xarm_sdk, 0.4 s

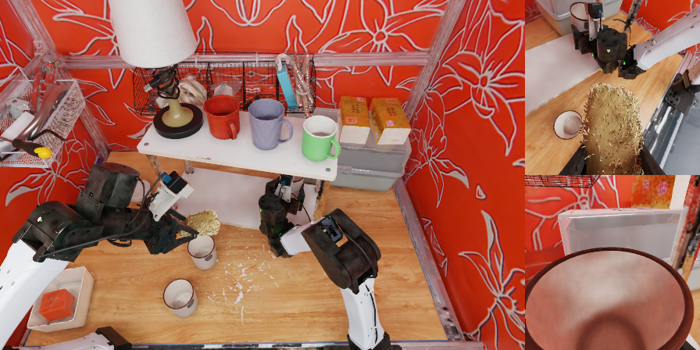R 465 -143 139, 92 -38 -6, -39 -92 -3, 73. L 199 104 327, 32 -67 -67, -78 -59 21, 41. Camera -126 -55 882, 64 0 -76, -1 -100 -1
right.set_servo_cartesian([465.3, -143.4, 139.2, -152.9, -86.2, -49.8])
right.set_gripper_position(663)
left.set_servo_cartesian([199.0, 103.9, 326.7, 162.4, -45.1, -40.5])
left.set_gripper_position(370)

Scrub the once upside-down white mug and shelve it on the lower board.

right.set_servo_cartesian([466.7, -147.7, 109.1, -177.0, -85.1, -27.3])
right.set_gripper_position(566)
left.set_gripper_position(280)
